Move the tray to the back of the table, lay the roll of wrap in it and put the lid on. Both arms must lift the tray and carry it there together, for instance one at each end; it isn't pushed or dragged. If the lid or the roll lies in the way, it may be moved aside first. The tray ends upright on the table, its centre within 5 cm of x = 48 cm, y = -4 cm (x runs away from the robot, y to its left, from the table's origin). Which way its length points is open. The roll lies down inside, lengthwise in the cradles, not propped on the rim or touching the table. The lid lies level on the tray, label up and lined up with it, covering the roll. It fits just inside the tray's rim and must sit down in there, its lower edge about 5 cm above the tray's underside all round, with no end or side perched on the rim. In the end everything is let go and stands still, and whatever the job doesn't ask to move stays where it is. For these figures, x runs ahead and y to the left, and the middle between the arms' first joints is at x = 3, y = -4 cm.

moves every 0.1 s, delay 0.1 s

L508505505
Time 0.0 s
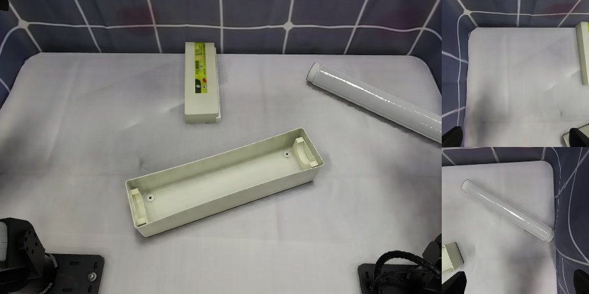C559 R592566340499589545600503495094 L416563347505588547600497494094

L516510509499499500500
L528517517498498500500
L534519524499496501500
L542525533498494501500
L546530538498492501500
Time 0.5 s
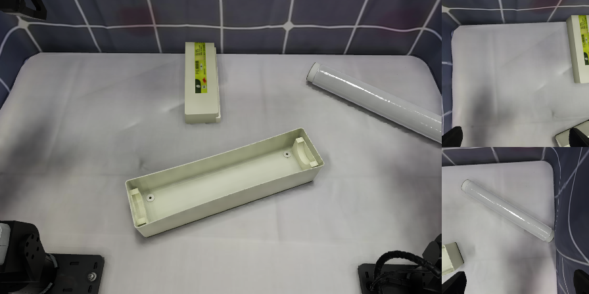C559 R592566340499589545600503495094 L427569351507590543599497489094

L550532541499491501500
L551533542500490501500
L552531543500489501500
L553530544500489500500
L554527546502490500500
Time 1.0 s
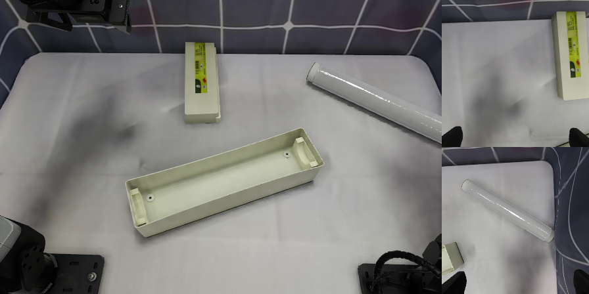C559 R592566340499589545600503495094 L451586363504594534600499492094

L556523546503490499500
L556522544503491500500
L555523543502492500500
L547529536500492500500
L539533530499492501500
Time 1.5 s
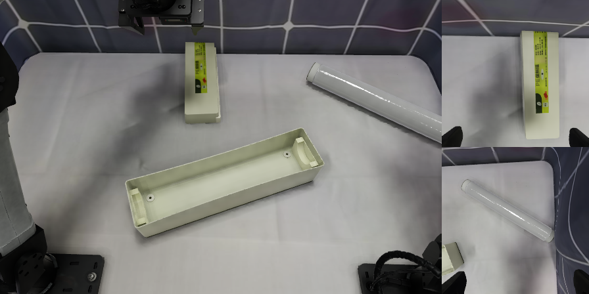C559 R592566340499589545600503495094 L476600379502594533600499498094

L525537519499494502500
L516539513499495502500
L507536507500496502500
L503536507501497501500
L501534505
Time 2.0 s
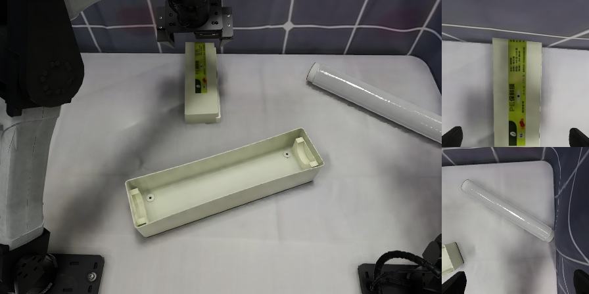C559 R592566340499589545600503495094 L485614385500595531600499502094

L501530505
L501519506
L501512505
L500508504
L499508502
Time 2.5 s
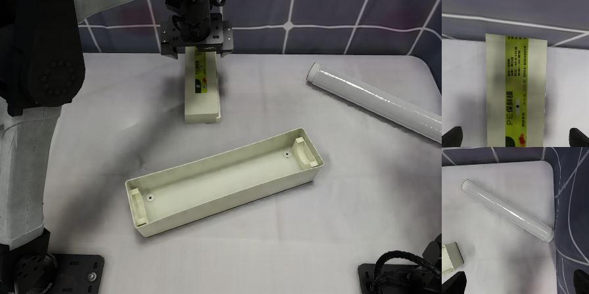C559 R592566340499589545600503495094 L486620386501595532600498503094

L498508500
L498506499
L499503499
hold
hold
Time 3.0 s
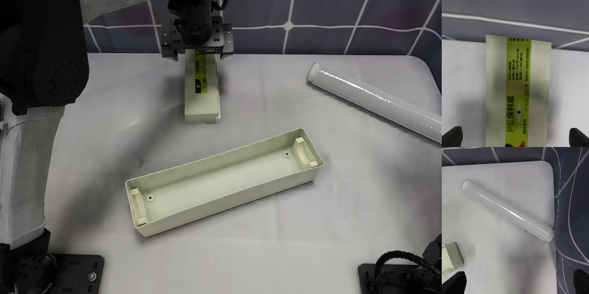C559 R592566340499589545600503495094 L485622386499595532600500504094

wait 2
L500508499
L501516498
L501522498
L502523500
L502519503
L503515504
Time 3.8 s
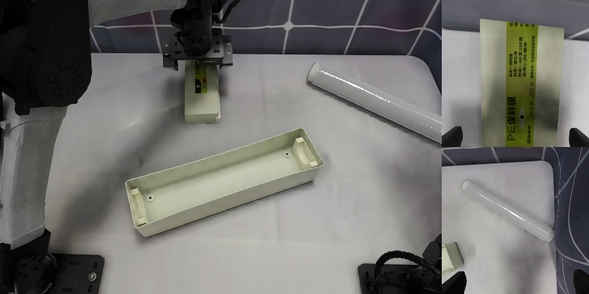C559 R592566340499589545600503495094 L485629385497595530600502504094

L502508505
L502503505
L502500504
L501500502
hold
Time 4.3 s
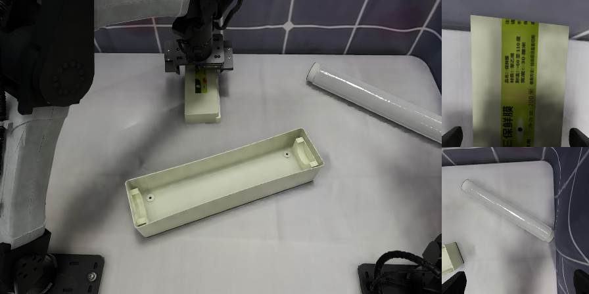C559 R592566340499589545600503495094 L485632385498595531600501504094

hold
hold
L500499501501500500460
L500499501501500500460
L500499500500500500460
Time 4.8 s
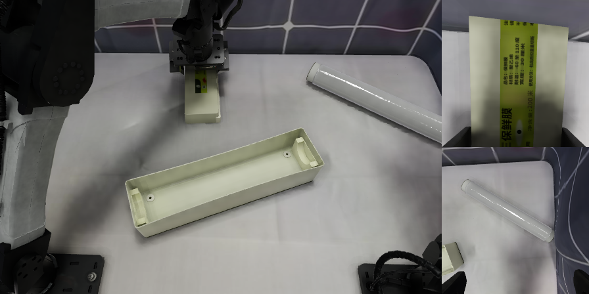C559 R592566340499589545600503495094 L486632386499595531600500504073

L500499500500500500460
L500499500500500500460
L500499500500500500460
L500489500
L500478500
L498469494500495500490
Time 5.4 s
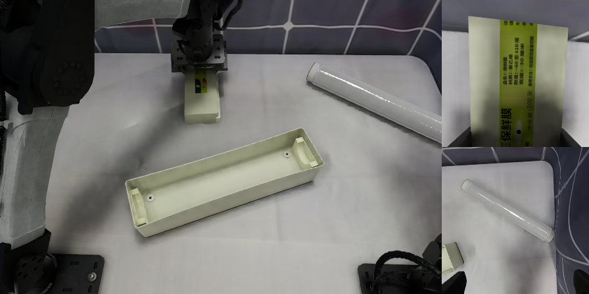C559 R592566340499589545600503495094 L486632386499595531600500504070

L497460489501489500490
L494463478502476500490
L491464468503465499490
L488465461504456499490
L483466456505450499490
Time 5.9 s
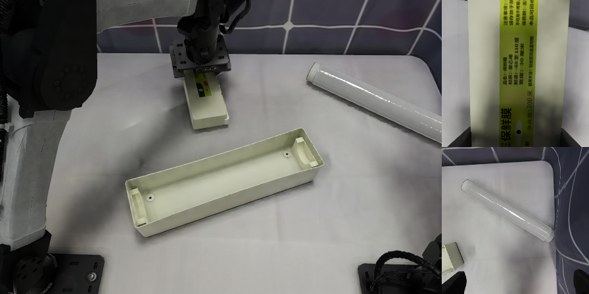C559 R592566340499589545600503495094 L485630379490595528597503525070

L479471455504449499490
L476475454503449500490
L476478458503452501490
L478479462503455501490
L480485467502464502490
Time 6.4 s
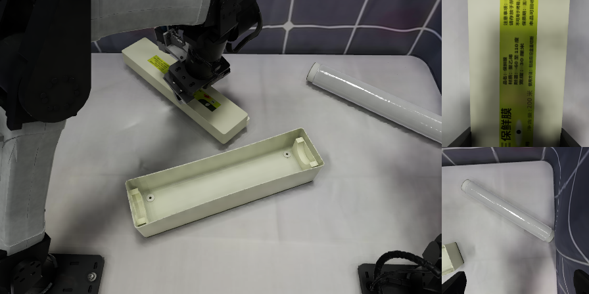C559 R592566340499589545600503495094 L481628365476595520568502573070

L482491470502471502490
L485498477501481502490
L488502484501489501490
L493500492502494500490
L495501496502497499490
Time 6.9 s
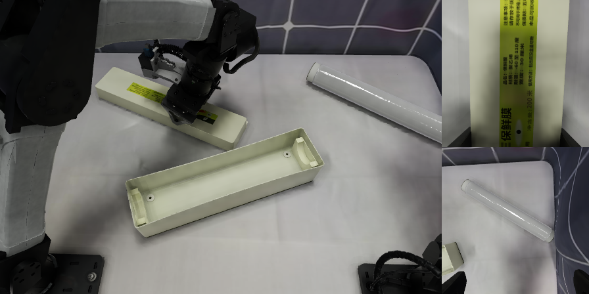C559 R592566340499589545600503495094 L477632357469594513545502589070

L496500497
L496499497
L496498497
L495498497
L495498496
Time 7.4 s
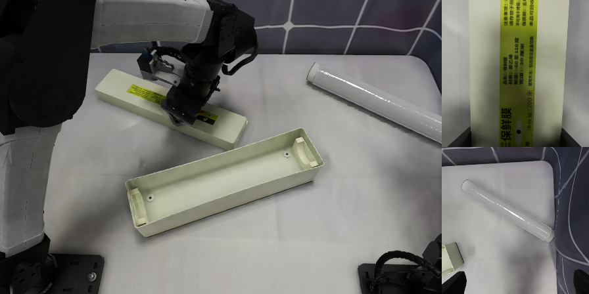C559 R592566340499589545600503495094 L477632357470594514544500590070

L495498496
L495498496
L495498496
L495498496499499502525
L495498496499499502525
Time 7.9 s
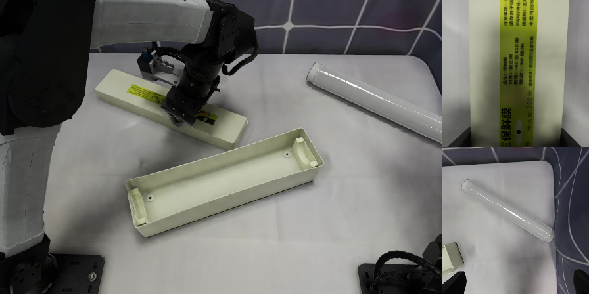C559 R592566340499589545600503495094 L477632357470594515544500590070

L495498496499499502522
L497496498
L497496498
L498496498
R492505498499498500460 L498485498
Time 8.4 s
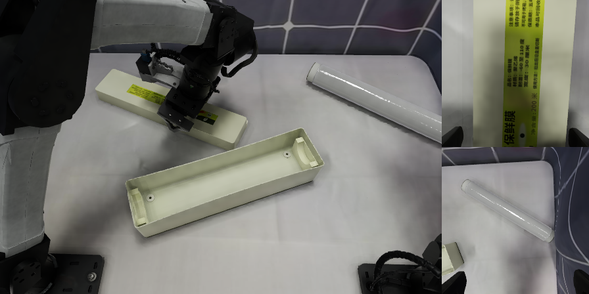C559 R592566340499589545600503495094 L476633357469594514543500590093

R483511496498496499460 L498475498
R470519493496494499467 L499457499
R462520491498493498487 L501442500
R456521488499493497493 L495435482501507499500
R452524486499493496500 L488434463500514499500
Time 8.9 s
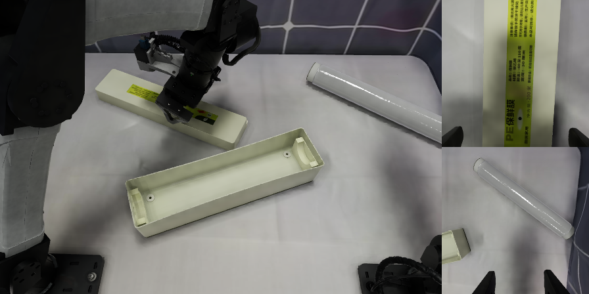C559 R580575338493593536600505507042 L477624357468594514543501590093

R448528487498493496500 L480451439499524500500
R447531489498494496500 L477471426499531501500
R448531491499495496500 L476490424498534502460
R449530492499496497500 L483496432500535499460
R455531496499496497500 L490497443502533497467
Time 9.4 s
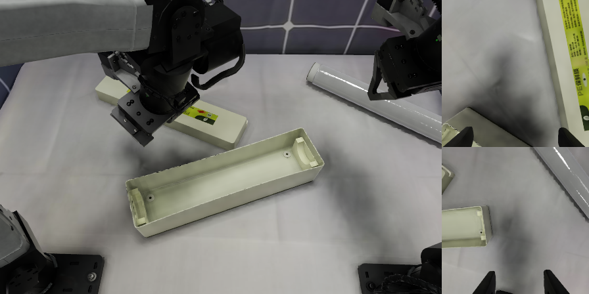C559 R555590330490596525596503527042 L467610330472594520568504574065

R460534499498497497500 L492497448502531496488
R471537501500499498500 L494498454502526496494
R478537503501501499500 L494500458501522497500
R488533505503503499500 L495503465501519498500
R492529508505503499500 L493507470500518499500
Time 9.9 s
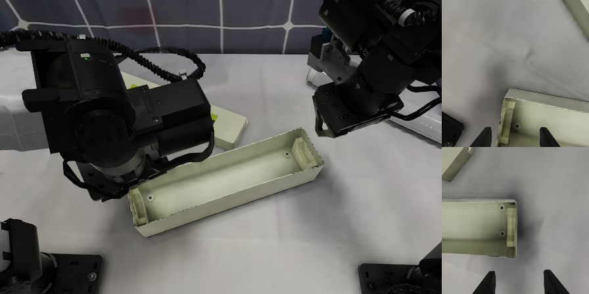C559 R541606326491598517593503535042 L462609308484594530590501544043

R496523509505503500500 L494511481500511499500
R498519509505503500500 L496514489500506499500
R499510509505503500500 L501510497500503498500
R499504508504502499500 L506505499501502497500
R500499507504502499500 L508500501501501496500
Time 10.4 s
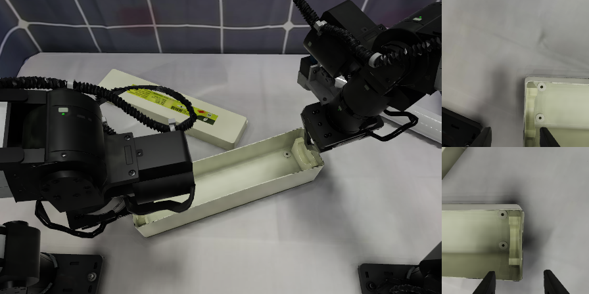C559 R539615326490598518594503535042 L457614301485594531594504533043

R501499505503502498500 L508499501501501496500
R502499504503502498500 L507499501501501496500
R503499504503502498500 L507499501501501496500
R502499503502502498500 L506499501501501496500
R502499502 L505499501
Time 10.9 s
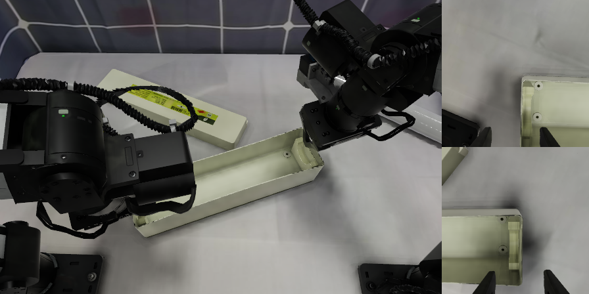C559 R539615327491597520594502534042 L459614301487594531595503532043

L503500501
hold
hold
hold
hold
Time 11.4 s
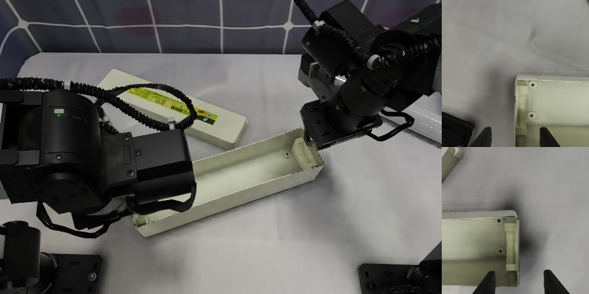C559 R539615328492597521595500533042 L460613301489594532595500532043

hold
R498510503 L499510502
R496520506 L499520504
R497528506 L500527504
R498532504 L502528504
R498527504 L505525504
R497522505502500502500 L506522504
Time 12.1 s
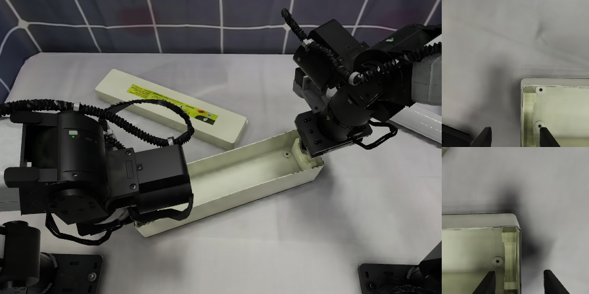C559 R539623328494598519595499533042 L458621301489594532595501531043

R497513505502500502500 L506514504
R498506504 L504508503
R499502503 L503504503
R500502501 L500504502
R501503500500500501460 L499503502499499502460
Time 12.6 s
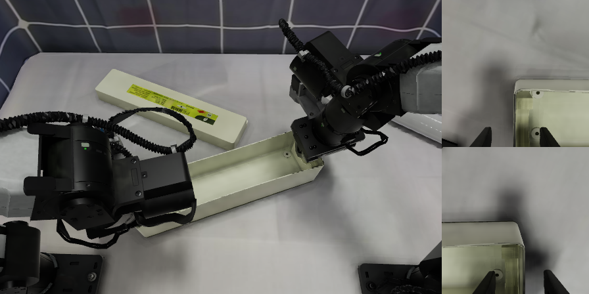C559 R538627329493598521595500533042 L460625301491594532595498530043

R501503500500500501460 L498503502499499502460
R501503499500500501481 L499503501499499502479
R500502499 L501502500
R500502499 L501502500
R500502499 L501502500
R500493498 L501492500
R499483498 L501483500
R499474498 L501474500
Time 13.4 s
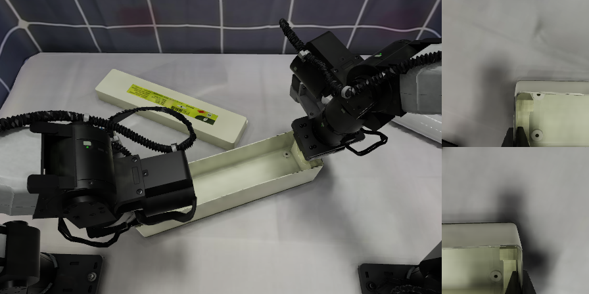C559 R538627329493597521595500532003 L459625302490594532595499532003

R500465499 L501466500
R501464499 L501467500
R501466498 L501469500
R501475497 L501478499
R501482497 L501484499
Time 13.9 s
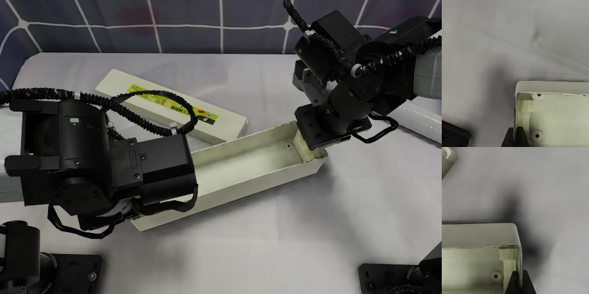C559 R538619330492597521595501532003 L459617302488594531595501533003

R501487497 L502489499
R500487498 L502490499
R500487498 L502490499
R500487498 L502490499
R500489498 L501492499
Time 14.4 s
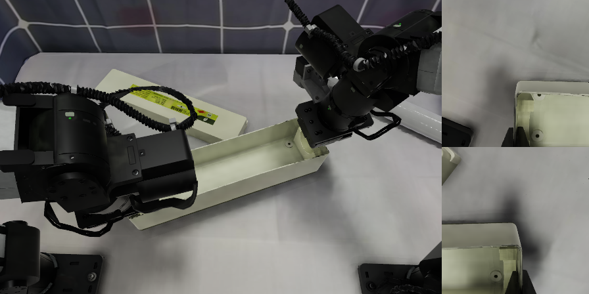C559 R538618330492597521595501532003 L459616302488594531595501533003

R500493499 L501495500
R499496499 L501498500
R499498500
R499498501
R498499501
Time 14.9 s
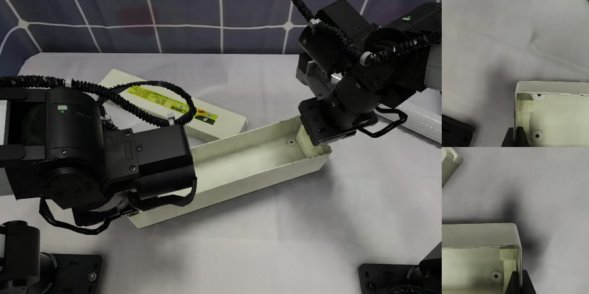C559 R539616329492597521595501531002 L460614302489594532595501532003

R498499501
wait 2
R499490503 L501490502
R500480504 L501480504
R504476511500506500498 L500476529500507500497
R508479517500512500498 L499479554500514500497
R511489528500519500498 L499489582500521500497
R513500533498522498498 L503498596500525500497
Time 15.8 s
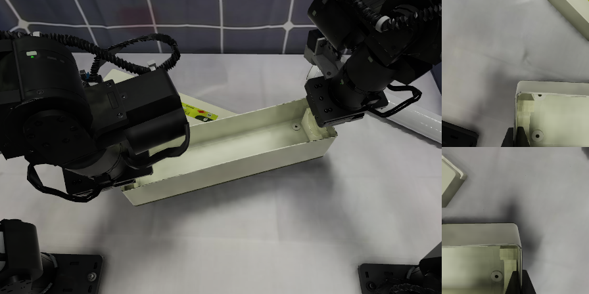C559 R540607334492597524597502525002 L459606312491594533597501526003

R514509535497525497498 L509505606499528500497
R516512535496527496498 L515507612500530498497
R514510536497528496498 L519508615500531498497
R510507538499528496498 L519508616502531498497
R506506538500527496498 L522506614503530497497
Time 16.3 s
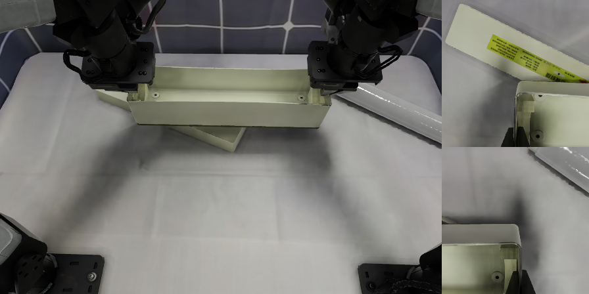C559 R543606348498597523600504493002 L460605353500596529600502494003

R503507537499527496498 L524508611502529497497
R501519531498524496498 L524520596501527497497
R499531524497521497498 L523531580500524497497
R499544513496514497498 L516544547498516498497
R500551509497508498498 L512549526499509499497
